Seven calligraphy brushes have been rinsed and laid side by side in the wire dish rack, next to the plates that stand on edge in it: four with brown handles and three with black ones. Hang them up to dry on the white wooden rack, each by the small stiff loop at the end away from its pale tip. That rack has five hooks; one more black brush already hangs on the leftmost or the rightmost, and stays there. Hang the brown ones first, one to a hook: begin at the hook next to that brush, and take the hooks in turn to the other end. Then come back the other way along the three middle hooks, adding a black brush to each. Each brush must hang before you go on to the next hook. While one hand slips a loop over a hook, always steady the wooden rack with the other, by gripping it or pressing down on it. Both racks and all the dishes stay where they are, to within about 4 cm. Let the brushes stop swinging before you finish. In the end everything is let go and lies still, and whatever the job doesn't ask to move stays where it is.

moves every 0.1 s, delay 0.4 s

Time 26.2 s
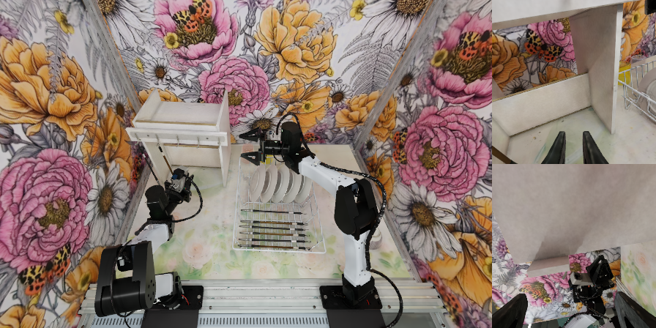C549 R495642394402508515506599485087 L446668378537512592590518461017

R522479494514498504500 L536510483490512513500
R519479495513499504500 L535510483490512513500
R517479495513499504500 L534510483491512513500
R515479495513499504500 L534510482491512513500
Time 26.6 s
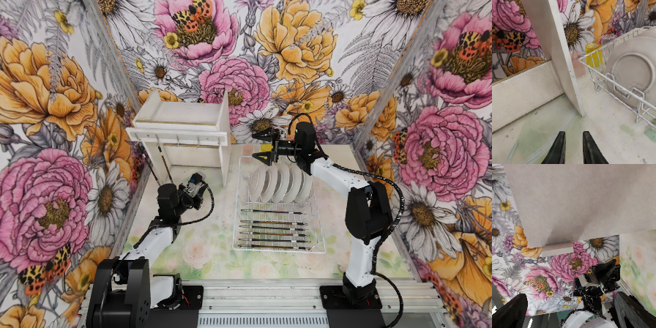C549 R506639392401506515504599487087 L460674372549528582580522445017

R513479496513499503500 L534511483490512512500
R512480497513499503500 L534513483489512513500
R512481497513499503500 L533515484489511513500
R512483497512499503500 L533516483489511513500
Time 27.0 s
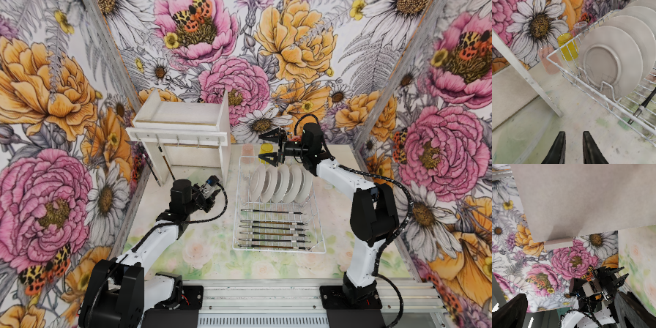C549 R511639391401505515503599487087 L473676367556541571568525431017

R512483497512500503500 L533516483489511513500
R511482497513500503500 L532515483488511513500
R511482497513500503500 L532515483489512513500
R508481498513500503500 L531515482488512513500
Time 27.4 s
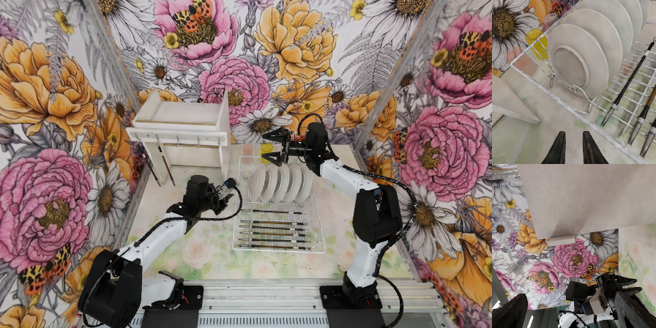C549 R514638390401505515503599487087 L486678363560554559555526420017

R506481498513500503500 L531516481488512514500
R504482499513499503500 L530516481488512514500
R503482498512499503500 L530516480488512514500
R503482499512500503500 L528517480488512514500
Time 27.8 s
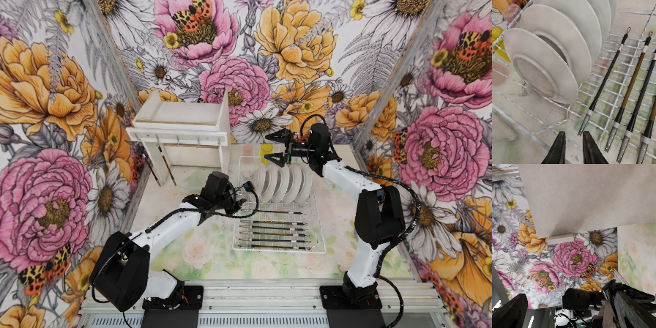C549 R517639390401505515503599487087 L499681359561566544540523411017

R504483500512500502500 L528517479487512515500
R503484500511500502500 L527518479487512515500
R502487499510500502500 L526518479488512515500
R501489499508500502500 L523519480488511515500
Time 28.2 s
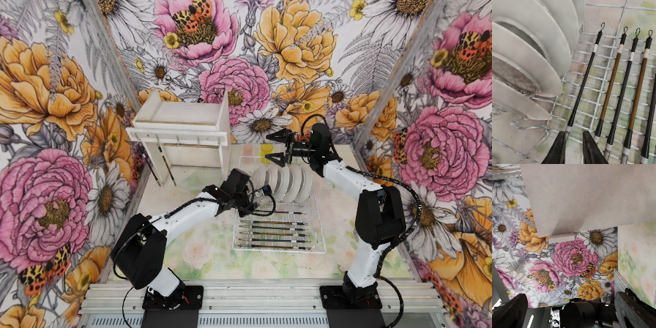C549 R517638390401504515503599488087 L512684355557577529525518405017

R500493499506500501500 L521519482489510515500
R500497500 L517518485491508514500
L514517486492507513500
R500502501 L509516487493506511500
